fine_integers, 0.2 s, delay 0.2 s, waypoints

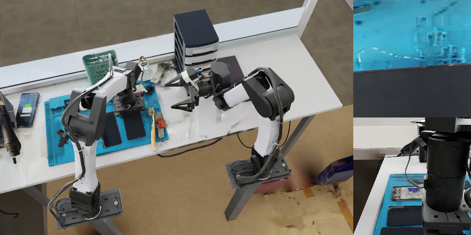R 289 -42 174, -1 100 -1, 100 1 -1, 91. L 336 113 26, 0 -3 -100, -1 -100 3, 73. Camera -341 85 1106, 50 -11 -86, -23 -97 0
28928,-4181,17392,-12097,-12134,-11959,9112,33632,11329,2588,31157,-109,-44,7269

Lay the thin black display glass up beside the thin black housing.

28922,-4091,17203,-12209,-12019,-11862,9180,33003,11585,999,31384,-27,-615,5524
